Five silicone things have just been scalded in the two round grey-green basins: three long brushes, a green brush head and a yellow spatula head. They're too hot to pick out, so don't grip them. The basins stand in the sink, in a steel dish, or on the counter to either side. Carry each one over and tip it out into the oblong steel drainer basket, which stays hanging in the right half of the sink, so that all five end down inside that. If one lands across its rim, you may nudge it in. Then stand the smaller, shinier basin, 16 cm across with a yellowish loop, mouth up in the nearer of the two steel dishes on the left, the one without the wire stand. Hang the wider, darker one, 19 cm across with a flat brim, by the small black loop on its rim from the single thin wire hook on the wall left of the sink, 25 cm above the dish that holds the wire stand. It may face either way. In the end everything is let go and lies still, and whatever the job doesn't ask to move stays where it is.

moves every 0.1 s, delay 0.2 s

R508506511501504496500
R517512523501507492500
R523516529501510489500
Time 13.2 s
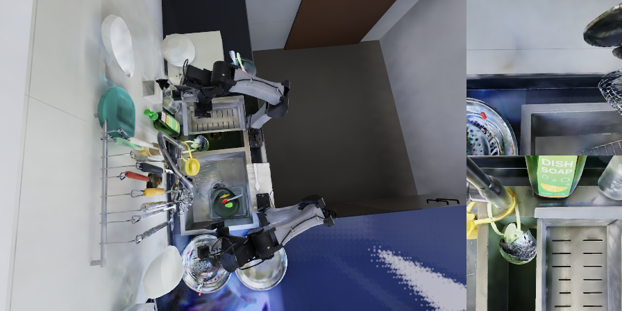C580 R459686336452587499492496600092 L469691200418557499494494600092

R529519532501510486500
R533520530502509485500
R532520528502508485500
R533523528502508484500
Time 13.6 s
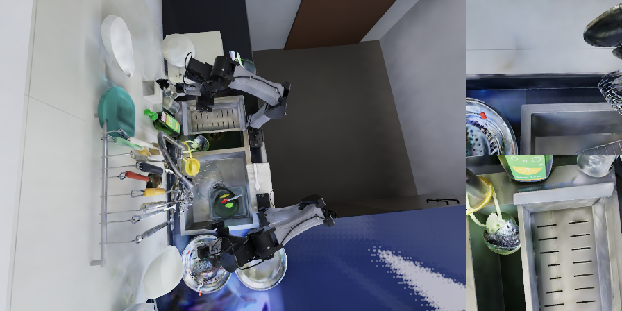C580 R464690347459591505504496600092 L469691200418557499494494600092

R533523529502508484500
R533523529501509484500
R532524530502509485460
R531526530502508485460
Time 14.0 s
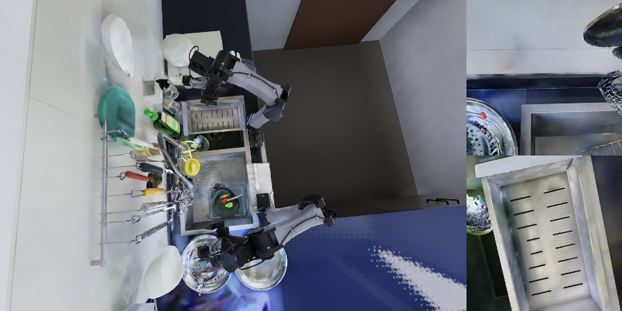C580 R472695356471595511516494599092 L469691200418557499494494600092

R530526529502508486471
R528525530502508487491
R525525532503508489495
R523525532503508490500
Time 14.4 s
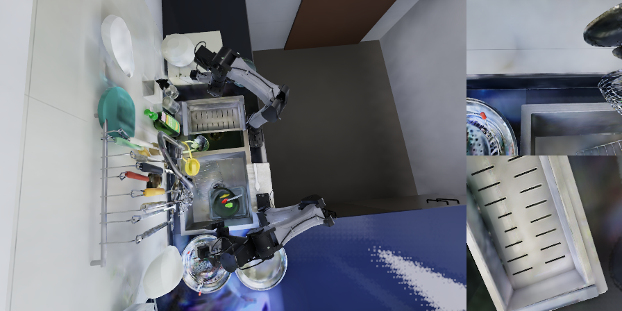C580 R479702364482597514525491596047 L469691200418557499494494600092

R522525533504507490500
R522525534504507490500
R522524533504507491500
R523525533504508491500
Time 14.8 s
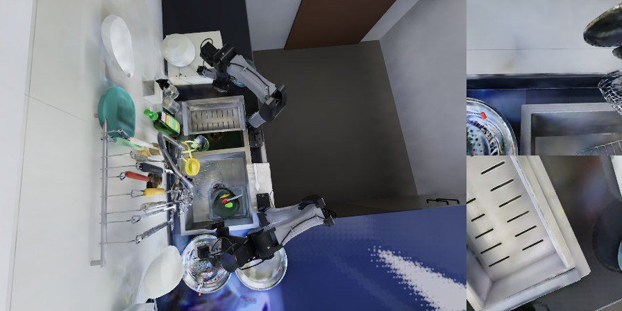C580 R486709374493598517534487593045 L469691200418557499494494600092

R523524533504508491500
R522523531504507491500
R517517523503504492500
R515514518502503493500
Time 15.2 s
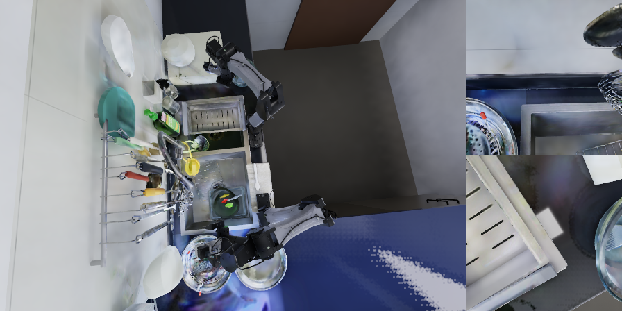C580 R492717383502598519543482589045 L469691200418557499494494600092

R514512516502503494500
R515513515501503494500
R514512512501503494500
R512510510500502494500
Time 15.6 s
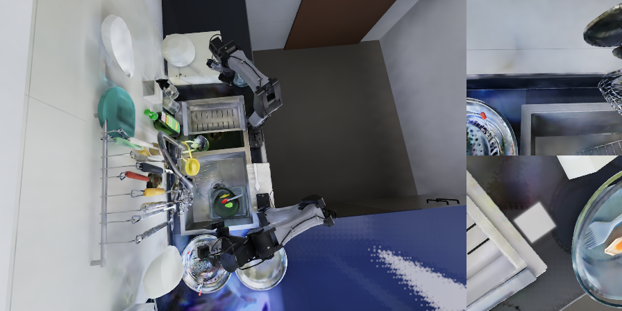C580 R496721389507597522546478586045 L469691200418557499494494600092

R511509508500502495500
R511509507500502495500
R511509506500502495500
R511508505500502495500
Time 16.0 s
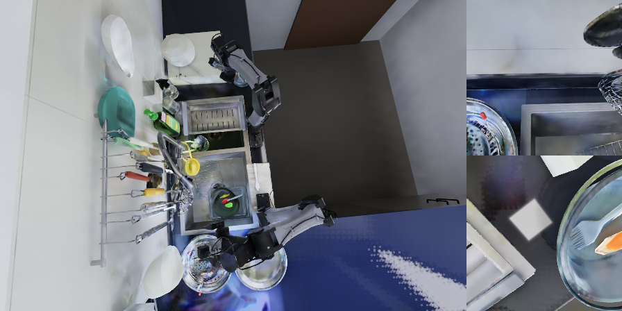C580 R498724393510597523548475584045 L469691200418557499494494600092

R511508505499501495500
R510506503499501495500
R508505501499500496500
R507504499498500496500
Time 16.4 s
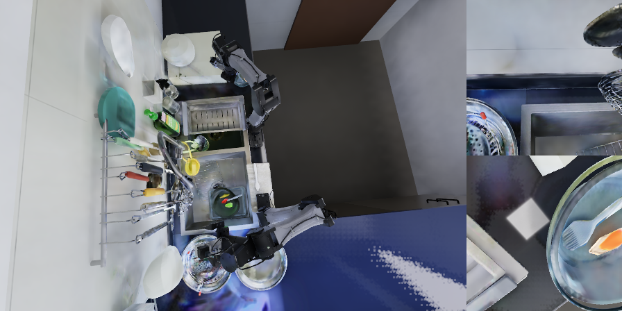C580 R499725395511597524550474583045 L469691200418557499494494600092

R507503498498500496500
R507503498498500496500
R507503498498500496500
R506503498498500497500
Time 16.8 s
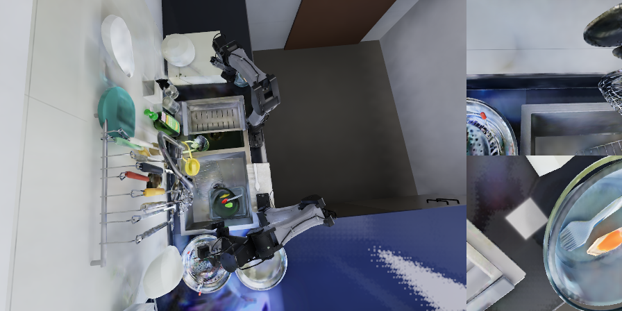C580 R499726395512596524550474583045 L469691200418557499494494600092

R505502498
R503501497
R502501497
R501501497
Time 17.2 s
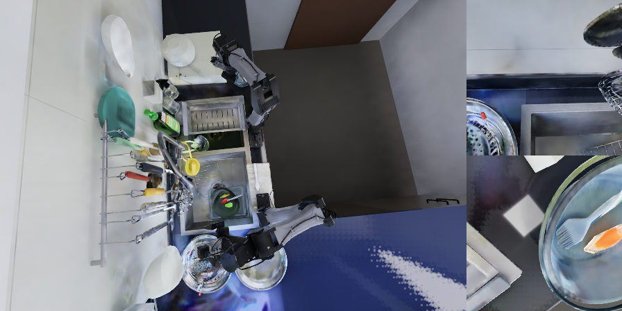C580 R500726396513596524549473583045 L469691200418557499494494600092

R501501497
R501501497
R501501497
R500500498
hold
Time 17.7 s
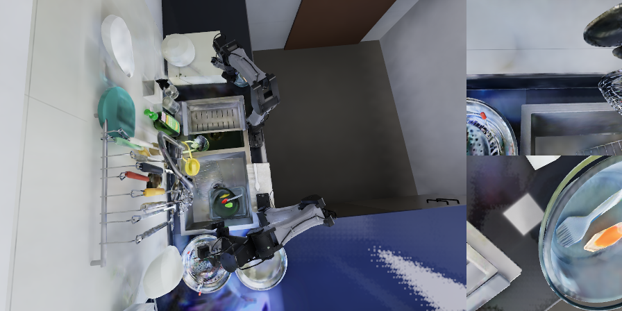C580 R501726395514596523549473583045 L469691200418557499494494600092

hold
hold
hold
R499513506501503500500
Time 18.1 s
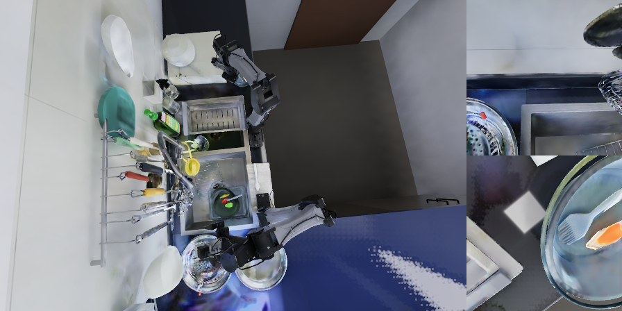C580 R501726395514596522549473583045 L469691200418557499494494600092

R499527512501507500500
R498530513501507500500
R497533519504509501500
R495532525507510502500
R495523522507509503500
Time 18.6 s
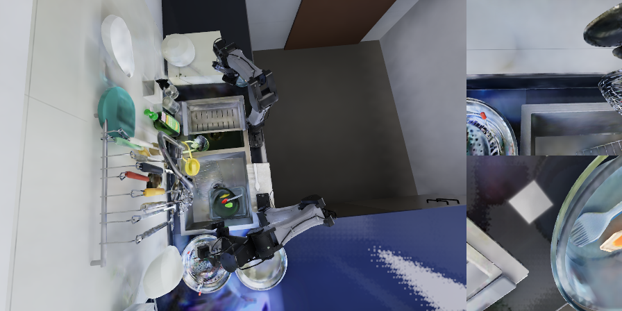C580 R501734395518597517550476583045 L469691200418557499494494600092

R497522521507507503500
R498521520507506503500
R500525518506505503500
R501528517505504503500
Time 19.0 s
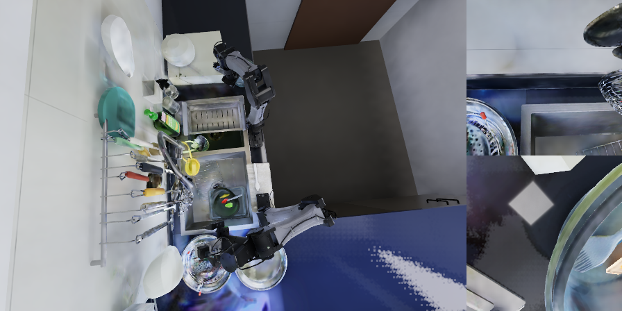C580 R501743398519597518554475580045 L469691200418557499494494600092

R499519515505503503485
R497510515506502503485
R495503514506501503485
R496501511505501502492
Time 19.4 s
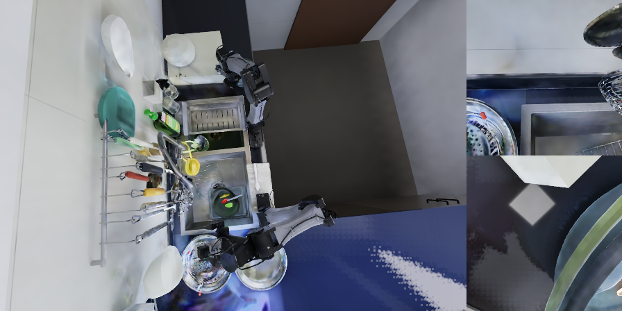C580 R503751400520596517557474578034 L469691200418557499494494600092

R498502508504501502486
R498502507503501502490
R499502507503501501488
R499501507503501501493
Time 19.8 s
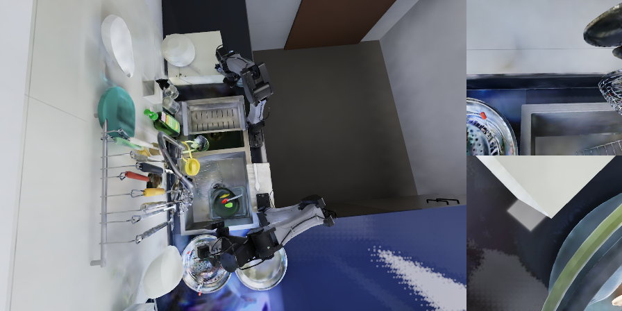C580 R502751401519596519557473578016 L469691200418557499494494600092

R499501505502501501491
R499501504502500501492
R499501503501500501492
R499501503
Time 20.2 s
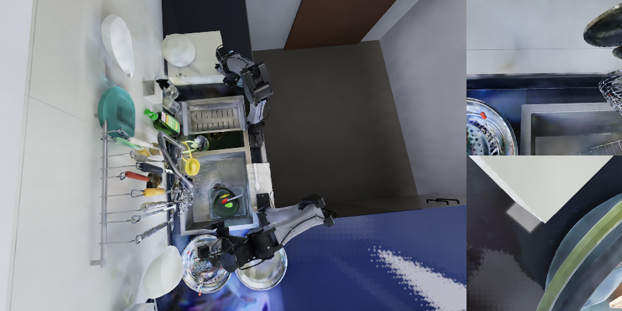C580 R502751402519596520557473577009 L469691200418557499494494600092

R499501502
R499489501
R499476499
R498458492
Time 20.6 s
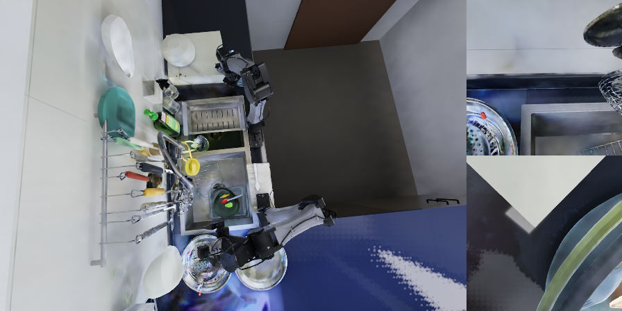C580 R502751402519596521558472577009 L469691200418557499494494600092

R495441487
R491432475
R488429462
R491448464
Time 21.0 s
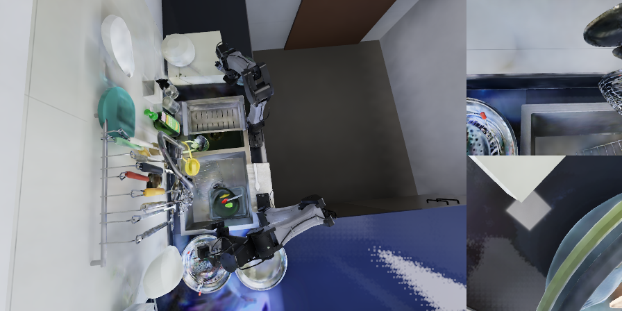C580 R502745402519596520558472577009 L469691200418557499494494600092

R498467473
R504480484499503499492
R503483490
R502483493
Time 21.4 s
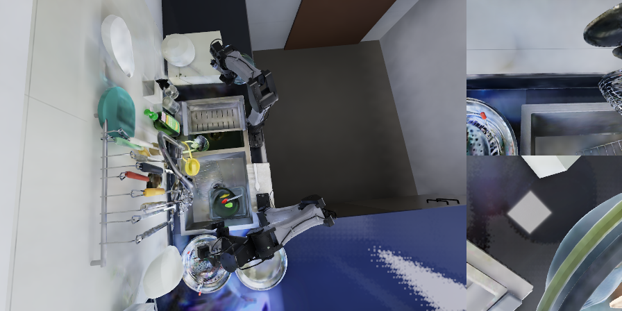C580 R498733395517596522556472578009 L469691200418557499494494600092

R502483494
R501484496
R500486498
R500492499
